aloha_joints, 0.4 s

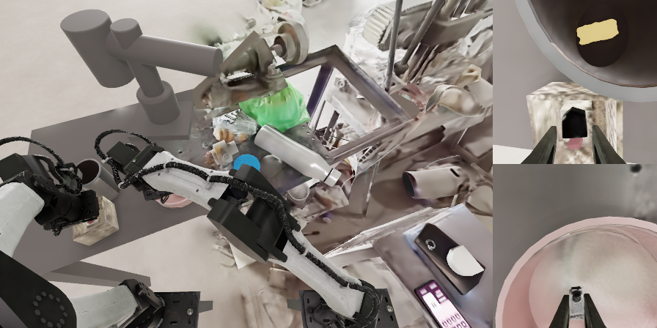R joints 59 145 126 -54 12 36, 315 238 28, 33 14 -93, 36 -93 -1, 15. L joints 41 82 48 -38 -1 21, 219 420 72, 22 22 -95, 36 -92 -13, 35. Camera 22 1 623, 53 0 -85, -1 -100 -1
[0.711, 1.425, 0.835, -0.667, -0.026, 0.371, 0.37, 1.035, 2.532, 2.199, -0.941, 0.214, 0.637, 0.16]

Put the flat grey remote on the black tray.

[0.712, 1.403, 0.876, -0.729, -0.026, 0.371, 0.36, 1.032, 2.534, 2.340, -1.093, 0.216, 0.642, 0.11]
